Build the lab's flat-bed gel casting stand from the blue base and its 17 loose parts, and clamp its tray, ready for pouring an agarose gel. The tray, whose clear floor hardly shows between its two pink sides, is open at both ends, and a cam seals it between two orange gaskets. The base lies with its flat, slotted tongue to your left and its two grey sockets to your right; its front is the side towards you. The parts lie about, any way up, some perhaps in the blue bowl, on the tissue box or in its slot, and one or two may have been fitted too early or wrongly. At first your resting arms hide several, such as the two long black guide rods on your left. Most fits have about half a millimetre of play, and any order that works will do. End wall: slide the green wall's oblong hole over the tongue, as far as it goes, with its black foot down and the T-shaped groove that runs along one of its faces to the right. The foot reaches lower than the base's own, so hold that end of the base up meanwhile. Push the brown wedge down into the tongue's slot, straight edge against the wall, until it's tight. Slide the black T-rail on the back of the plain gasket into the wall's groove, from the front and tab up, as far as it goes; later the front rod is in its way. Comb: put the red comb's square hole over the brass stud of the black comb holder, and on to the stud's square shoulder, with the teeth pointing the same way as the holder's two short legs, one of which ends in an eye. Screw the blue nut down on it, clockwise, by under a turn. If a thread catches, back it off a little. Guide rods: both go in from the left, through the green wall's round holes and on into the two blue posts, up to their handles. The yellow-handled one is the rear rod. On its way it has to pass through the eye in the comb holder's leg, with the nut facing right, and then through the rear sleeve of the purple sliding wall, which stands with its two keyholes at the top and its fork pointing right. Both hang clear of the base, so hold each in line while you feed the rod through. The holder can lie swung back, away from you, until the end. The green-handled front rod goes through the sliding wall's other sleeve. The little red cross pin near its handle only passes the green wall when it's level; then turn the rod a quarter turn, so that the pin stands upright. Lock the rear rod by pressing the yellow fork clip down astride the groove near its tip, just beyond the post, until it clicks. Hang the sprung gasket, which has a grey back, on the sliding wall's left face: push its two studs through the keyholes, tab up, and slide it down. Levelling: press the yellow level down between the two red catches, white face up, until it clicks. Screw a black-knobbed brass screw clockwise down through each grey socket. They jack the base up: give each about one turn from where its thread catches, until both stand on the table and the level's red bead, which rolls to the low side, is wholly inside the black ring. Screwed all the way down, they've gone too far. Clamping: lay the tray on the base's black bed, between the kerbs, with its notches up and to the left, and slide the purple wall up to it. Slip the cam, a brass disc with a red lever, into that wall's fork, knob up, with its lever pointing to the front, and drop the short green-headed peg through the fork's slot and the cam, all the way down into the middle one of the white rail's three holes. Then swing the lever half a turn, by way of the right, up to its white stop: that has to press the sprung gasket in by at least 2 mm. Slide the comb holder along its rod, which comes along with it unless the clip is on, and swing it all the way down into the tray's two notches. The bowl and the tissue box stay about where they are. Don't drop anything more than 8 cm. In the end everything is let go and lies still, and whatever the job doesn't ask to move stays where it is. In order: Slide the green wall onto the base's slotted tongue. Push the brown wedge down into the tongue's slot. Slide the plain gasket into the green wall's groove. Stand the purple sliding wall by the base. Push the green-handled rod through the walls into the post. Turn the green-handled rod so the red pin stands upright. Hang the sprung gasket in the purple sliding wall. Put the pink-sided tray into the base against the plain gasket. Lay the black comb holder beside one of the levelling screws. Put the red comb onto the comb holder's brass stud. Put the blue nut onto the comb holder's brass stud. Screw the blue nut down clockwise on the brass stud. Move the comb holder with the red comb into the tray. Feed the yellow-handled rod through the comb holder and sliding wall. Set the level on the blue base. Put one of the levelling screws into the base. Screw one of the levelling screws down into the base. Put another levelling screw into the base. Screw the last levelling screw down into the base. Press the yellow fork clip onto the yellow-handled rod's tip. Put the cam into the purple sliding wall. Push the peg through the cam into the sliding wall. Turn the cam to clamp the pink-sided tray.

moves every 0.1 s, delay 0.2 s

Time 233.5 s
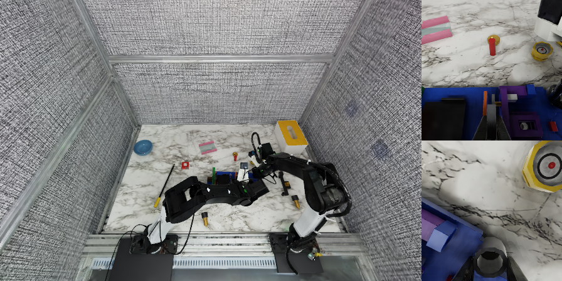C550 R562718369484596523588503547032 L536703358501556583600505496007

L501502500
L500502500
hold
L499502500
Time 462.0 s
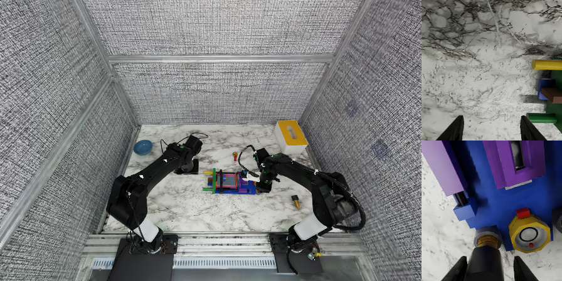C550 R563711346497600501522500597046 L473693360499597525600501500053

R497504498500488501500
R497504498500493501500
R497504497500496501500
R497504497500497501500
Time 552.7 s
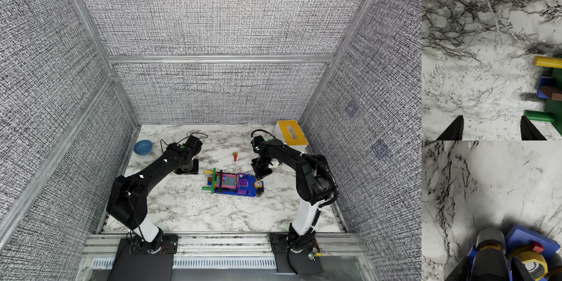C550 R563712364500600497557497418042 L473693360499597525600501500054

R498499501501418502500
R498499501501418502500
R498499501501419502500
R498499501501421503500
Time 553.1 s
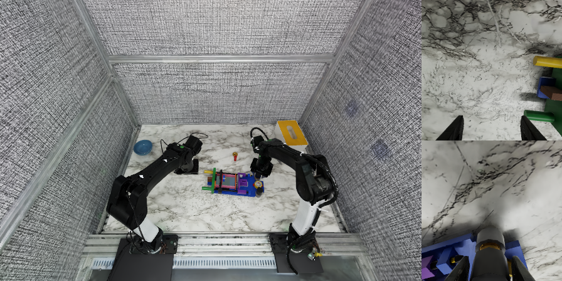C550 R563712364500600497596499472042 L473693360499597525600501500054

R498499500501423503500
R498499500501433503500
R498499501501443503500
R498498501501463502500
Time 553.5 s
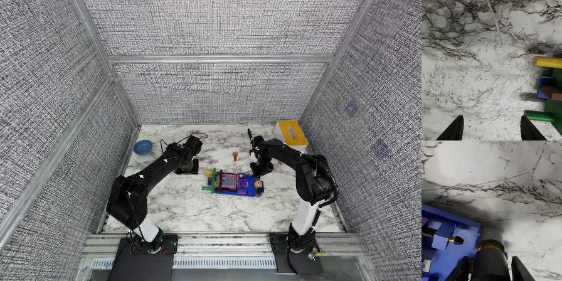C550 R564712364501600497590501543042 L473693360499597525600501500054

R498498501501480502500
R497498501501491502500
R497498501501495502500
R497498501501497502500
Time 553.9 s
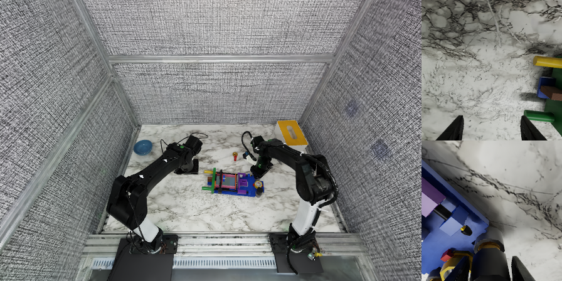C550 R564712364501600497575502567042 L473693360499597525600501500054

R497498501
R497498501
R497498501
R498498502501500502460
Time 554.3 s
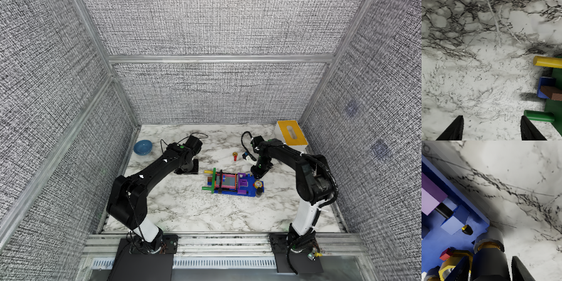C550 R564712364501600497573502568042 L473693360499597525600501500054

R498498502501500501460
R498498501501500501471
R498498501501500501471
R498498501501500501471
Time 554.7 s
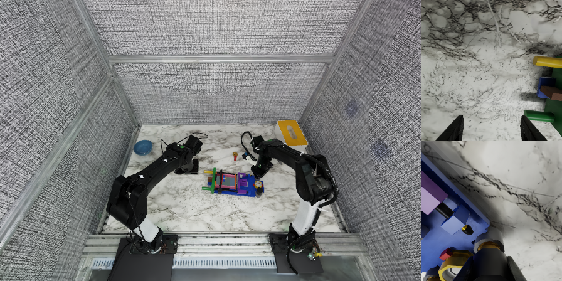C550 R564712364501600497573502569030 L473693360499597525600501500054

R498499501501513501490
R498499501501527501490
R499499501501544500490
R499499501501556500490
R499499501502564500490
R499499501502568500490
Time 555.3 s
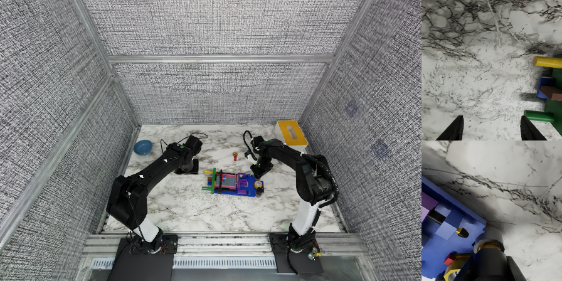C550 R564712364501600497589501545030 L473693360499597525600501500054

R499499501502569500490
R499499501502568500490
R500499501502568499490
R500499501502567499490
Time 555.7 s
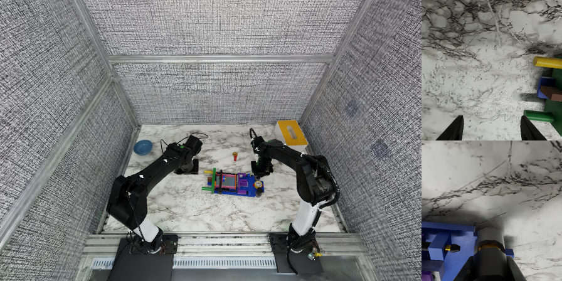C550 R563712363501600498599499484030 L473693360499597525600501500054

R501499501503566499490
R501499501503565499490
R501499501503558500490
R501499502502551500490
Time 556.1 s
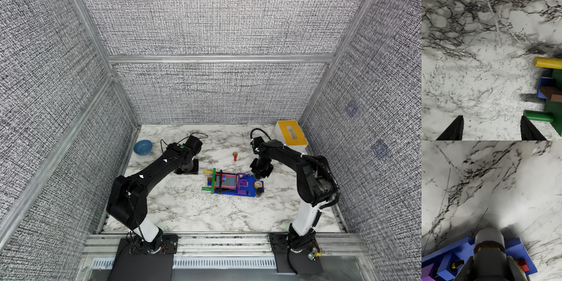C550 R563712363501600499571499430030 L473693360499597525600501500054

R501499501502534499490
R501499502501519499490
R501499502501510499490
R501499502501506499490
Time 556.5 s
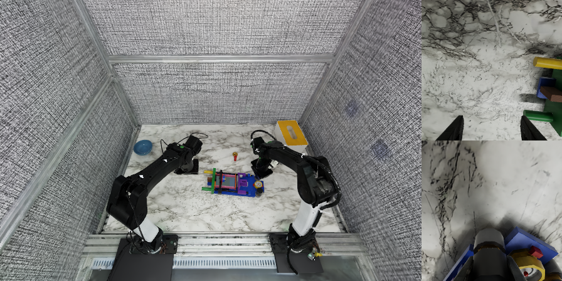C550 R563712363500600499540499409030 L473693360499597525600501500054

R501499502502504499514
R501499502502503499513
R501499502501502499512
R503500500
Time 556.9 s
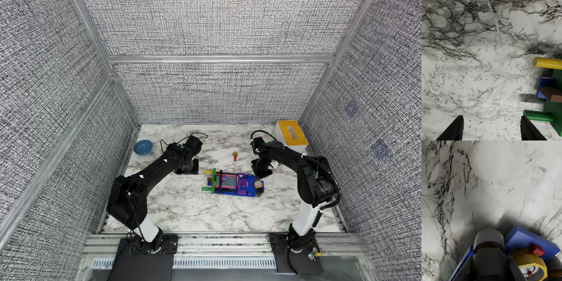C550 R562712364500600501537501407042 L473693360499597525600501500054

R503501499
R503501499
R503501499
R503501499
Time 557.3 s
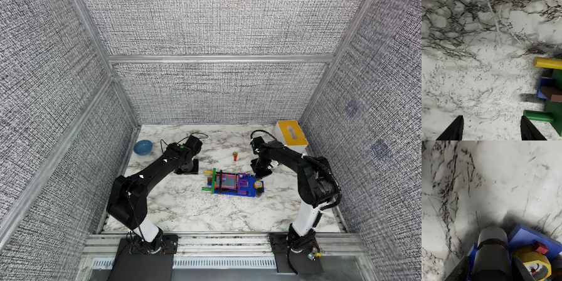C550 R562712364500600501536501407042 L473693360499597525600501500054

R503501499
R502501499
R502501499
hold
hold
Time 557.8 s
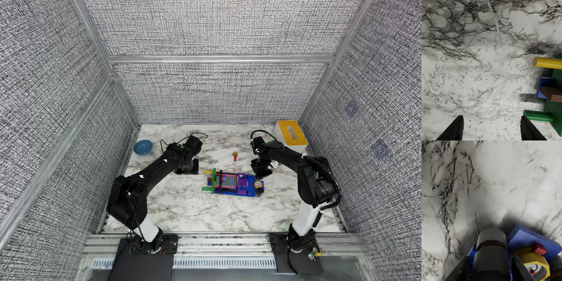C550 R563712364501600501536501407042 L473693360499597525600501500054

hold
hold
R501500501500496500500
R501500502501493500500
R501500502501493500500
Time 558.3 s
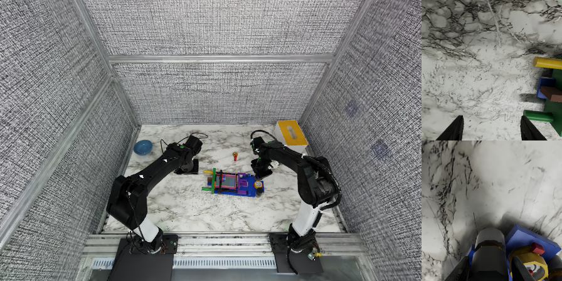C550 R563712363501600501536500407042 L473693360499597525600501500054

R500500502501495500500
R500500502501498500460
R500500502501499500460
R500500502501499500471
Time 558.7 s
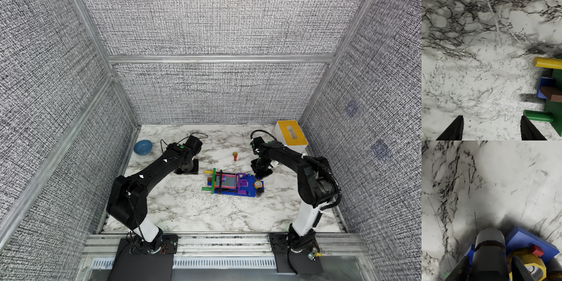C550 R563712363501600501541500409030 L473693360499597525600501500054

R500500502501499500471
R500500502501500500471
R500500501500485500490
R501501501500470499490
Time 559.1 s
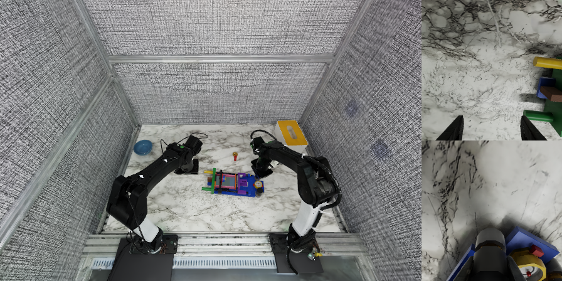C550 R563712363501600501542500409030 L473693360499597525600501500054

R500500501499452499490
R500500501499440500490
R500500501498440500490
R500500501498444500490
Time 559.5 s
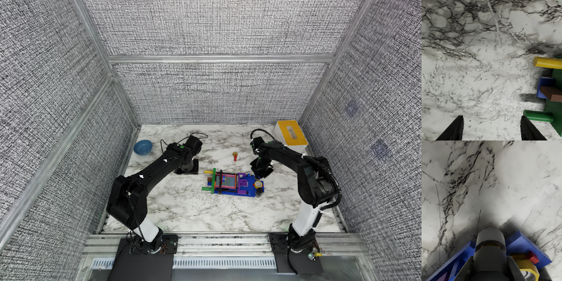C550 R563712363501600501571500430030 L473693360499597525600501500054

R500500501498463500490
R499500502499480501490
R500500502499491501490
R500500502499496501490
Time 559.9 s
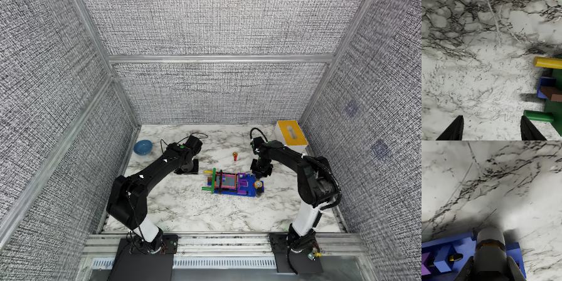C550 R563712364501600501594499466030 L473693360499597525600501500054

R499500502499498501514
R499500502499500501513
R499500501499501501512
R499501500
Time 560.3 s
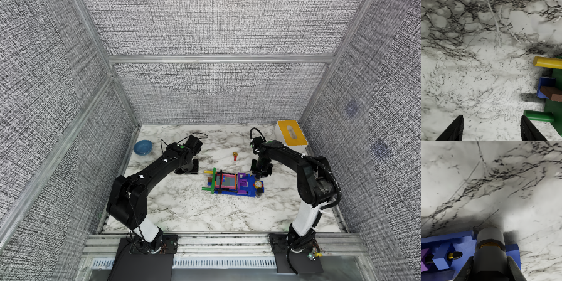C550 R563712364501600501595499470042 L473693360499597525600501500054

R499502498
R498501499
R498500499
hold
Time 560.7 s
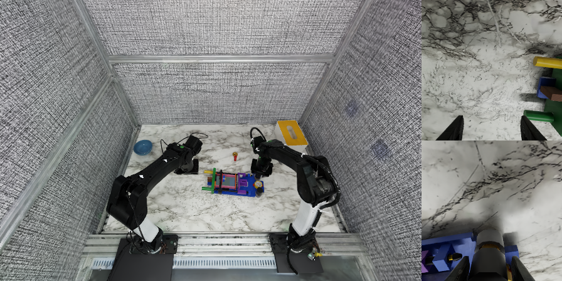C550 R564712364501600500595499469042 L473693360499597525600501500054

hold
hold
hold
hold
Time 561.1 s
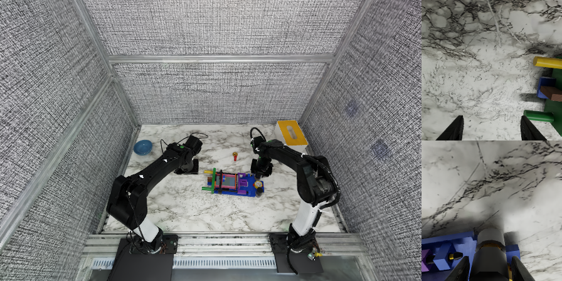C550 R563712364501600499595499469042 L473693360499597525600501500054

R500500500500500500513
R500500500500500500513
R500500500500500500507
hold
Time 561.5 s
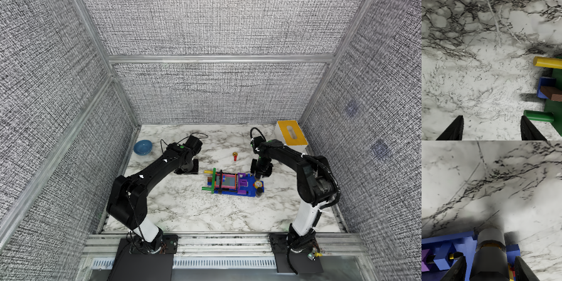C550 R563712364500600499595499469054 L473693360499597525600501500054

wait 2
R501489497499500500500
R502477493497499499500
R503468497497495499500
R503463501498491499500
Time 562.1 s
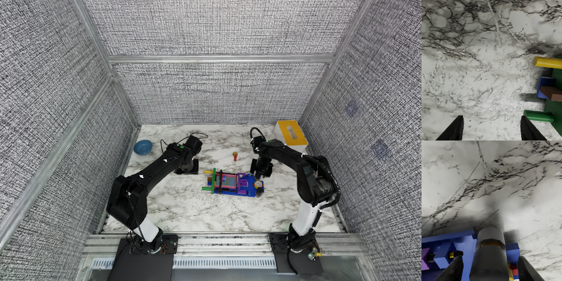C550 R563710364501600498595499469054 L473693360499597525600501500054

R507469517498479500500
R510478531498469500500
R517493547498459500485
R522505553497453499485
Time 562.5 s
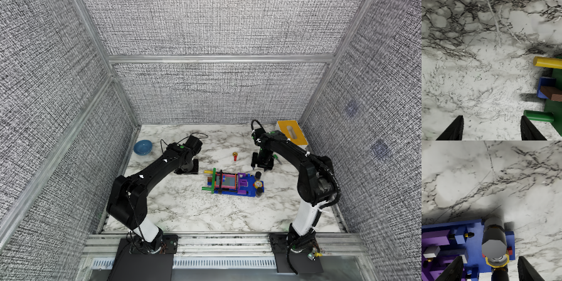C550 R564698371500600501598500482054 L473693360499597525600501500054

R527514553498452499492
R529519552499453499500
R526523541500461499500
R523526534500468499500
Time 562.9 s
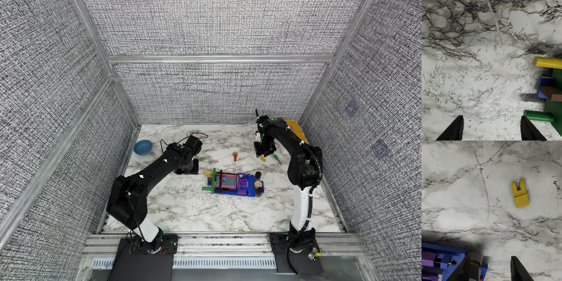C550 R572702392500600501598500521040 L473693360499597525600501500054

R514522517499480499500
R508517508500490499500
R503509502500495499500
R501505501501497500500
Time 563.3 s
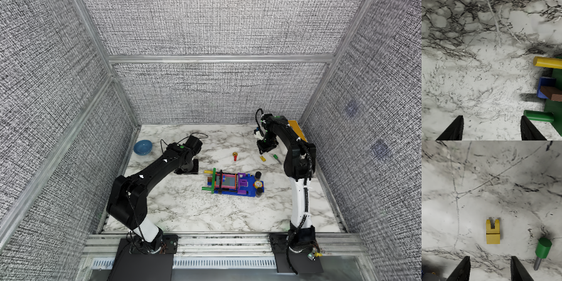C550 R578709400500600499591501541040 L473693360499597525600501500054

R501504500
R501504500
R501503499
R501503499
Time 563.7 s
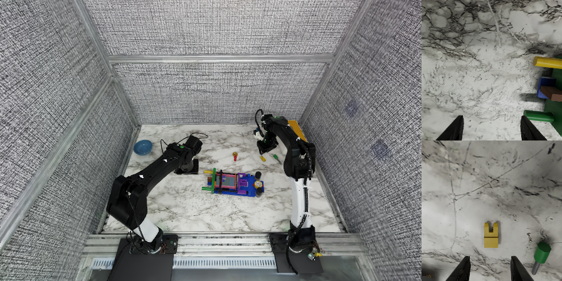C550 R578710400500600500591500542040 L473693360499597525600501500054

R501502499
hold
R501498501
R501498501
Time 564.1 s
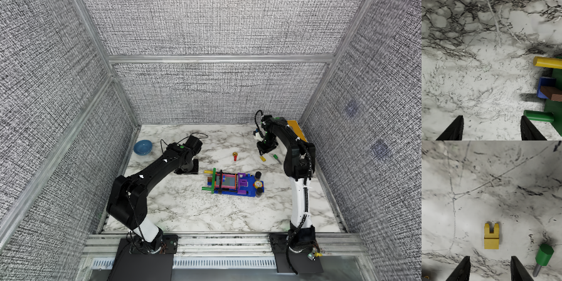C550 R578711400500600500590500543040 L473693360499597525600501500054

R501498500
R500498500
R500498500
R500498500
R500498500
R499510504502500500500
R499522507504501500500
R499529505503501500500
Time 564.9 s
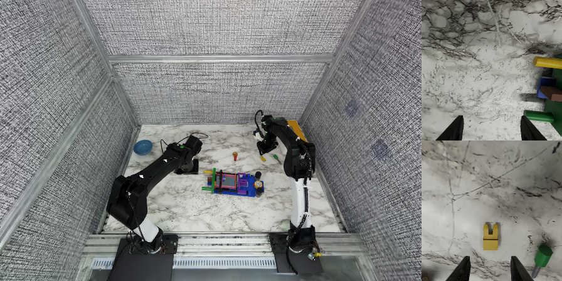C550 R578712400500600500590500544040 L473693360499597525600501500054

R499527505502501500500
R499516506
R499512503501500500500
R499510500
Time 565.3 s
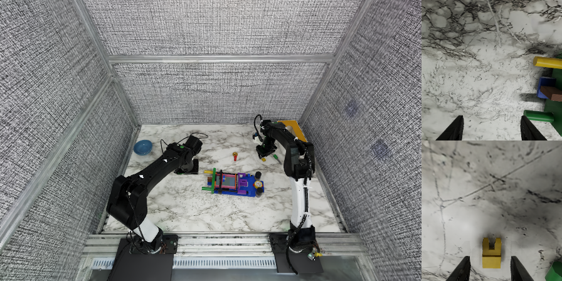C550 R578719400500600501590500544040 L473693360499597525600501500054

R499507499
R499506500
R499506499
R499506499
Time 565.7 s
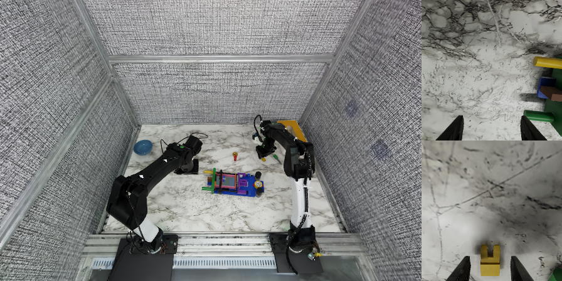C550 R578720400500600502590500544040 L473693360499597525600501500054

R499506499
R499506499
R499506499
R499505499
R499505499
R500505499
R500502500
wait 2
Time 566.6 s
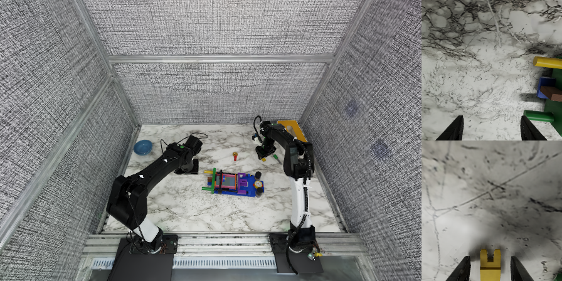C550 R578722400500600500590500544040 L473693360499597525600501500054

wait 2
R500499501500501500476
R500499501500501500476
R500499501500500500487
hold
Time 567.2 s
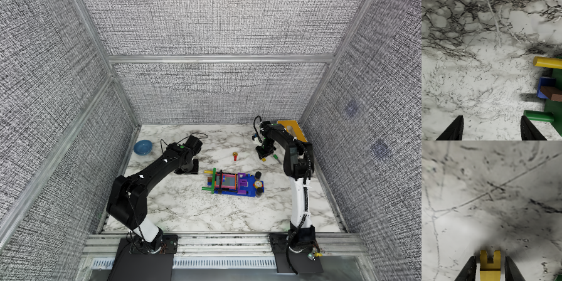C550 R578722400500600500590500543019 L473693360499597525600501500054

hold
hold
R497488497498503502506 L511494506502508497500
R493478494497506504500 L521489513505515494500
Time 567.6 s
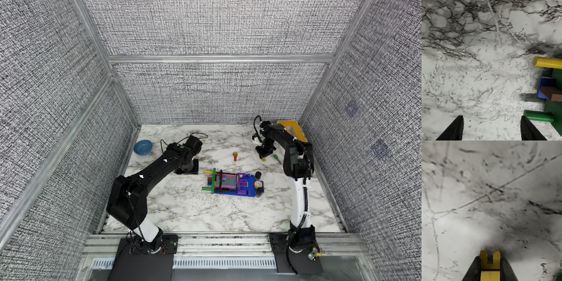C550 R578722400500600501590500543019 L473693360499597525600501500054

R479471495497517512500 L539484525512527489500
R464470495496526520500 L553481536518536485500
R450472495492537528500 L563479542524543484500
R440472496490544534500 L570477545529548484500
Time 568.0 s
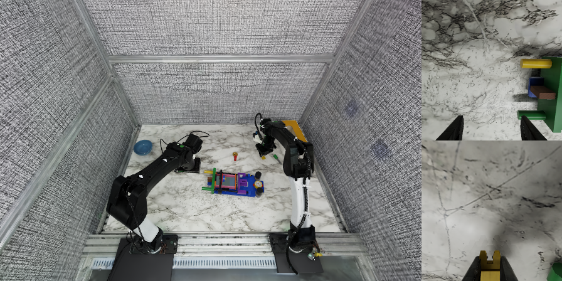C550 R575716401493600500595507532019 L479690364510595530598495482054

R435473494485547537500 L572474543534550486486
R434472493481546538500 L571471539537550487486
R437467491476544538500 L568468533541549489492
R439461492474542538500 L565469528543548490500
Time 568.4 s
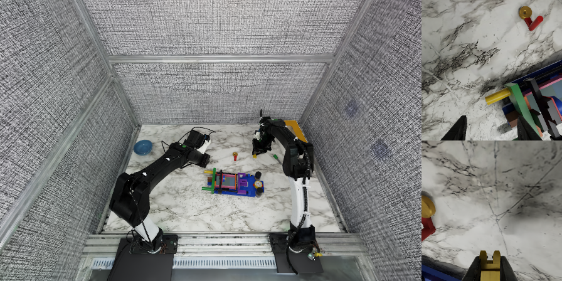C550 R560712399463593496592536486019 L496685376538582543580493441041

R443453491470539537500 L562470521544545492500
R446447489467536536500 L559469517545543493500
R451439489466531534500 L552474512540535494500
R456436487465526533500 L545479508535529494500
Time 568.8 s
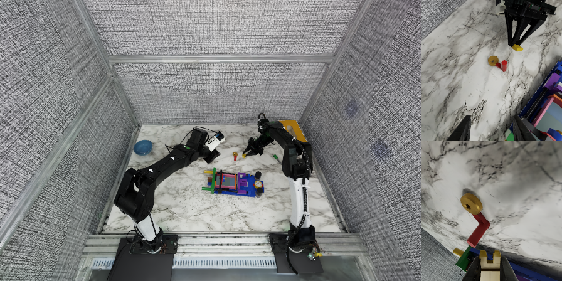C550 R545707397435575493563549439019 L512679383563562547549516414040

R465436487471519527500 L533491504522519496500
R474439486477513522500 L524500502512512497500
R483448490489507514500 L516501500506507497500
R490456493498502508500 L511498500504505497500
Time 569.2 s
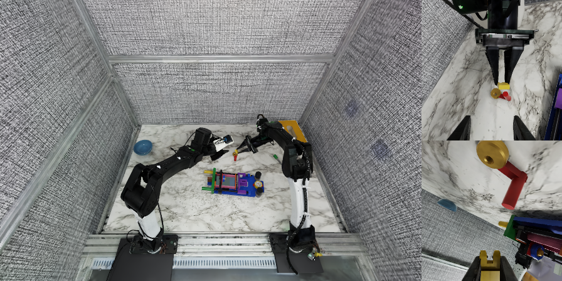C550 R535695395417555491534537413019 L521677386573550546532535412040

R493466494502500505500 L509495499504504497500
R494471495503499505500 L509496499503504497500
R494475494503499505500 L509496499503504497500
R494475495504498505500 L509496499503504497500
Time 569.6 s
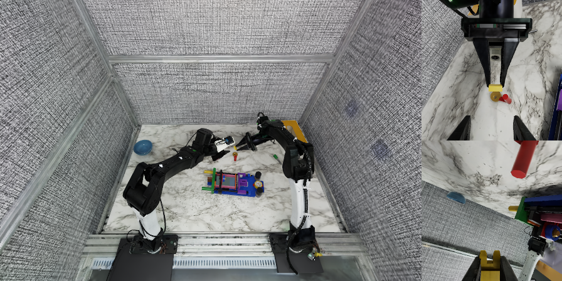C550 R534691395415552491530534411019 L522678386574549546531536412040

R494475495504498504500 L507497499502503498500
R494475495504498504500 L505499499501502499500
R495478496504499504500 L502499499
R496483497504499503500 L501499500
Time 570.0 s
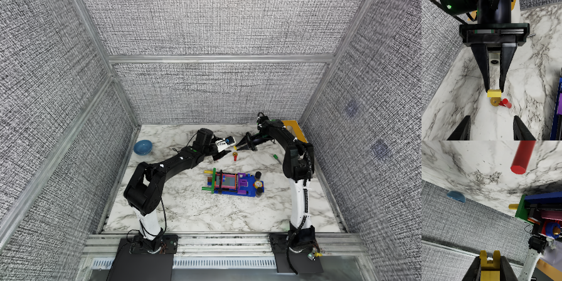C550 R534689394414551491530534411019 L524677385576547545529537412040

R498493499
R500502500
R500507500
R500508500
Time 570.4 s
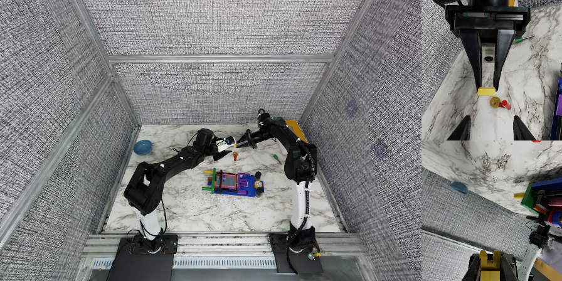C550 R533682393413548492529538412019 L524677385577546544529537412040

R500508500
R500507500
R500506501
R500505501
R500505501
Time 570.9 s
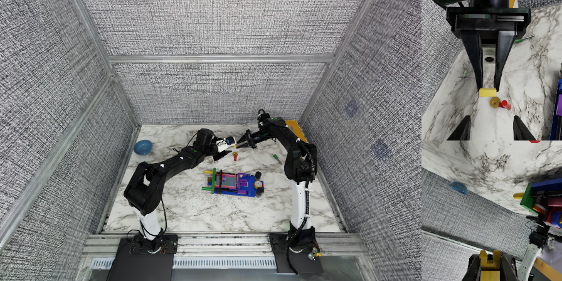C550 R533683393413548492529538412019 L524677385577547544529537412040

R500505500
R501505500
R501505500 L508503508501499501500
R501504501 L515506515501497503500
R501504501 L519510516501498503500
R501503500 L517512513
L509510508
